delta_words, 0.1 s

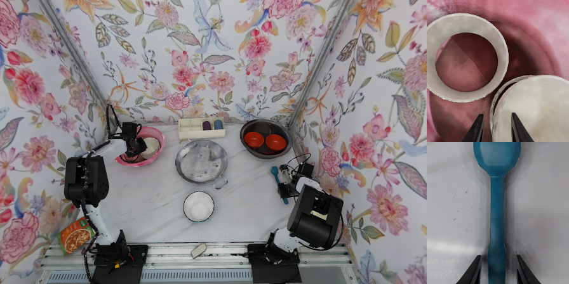R 344 853 396, -4 93 35, 99 -1 14, 40. L -401 789 604, -13 85 51, 85 -17 50, 31. Camera 872, 0 77 64, 100 0 0

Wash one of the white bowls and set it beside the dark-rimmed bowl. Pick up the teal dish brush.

R left 2 down 11 near 7 tipnear 1 close 1 L right 0 tipaway 0 close 1
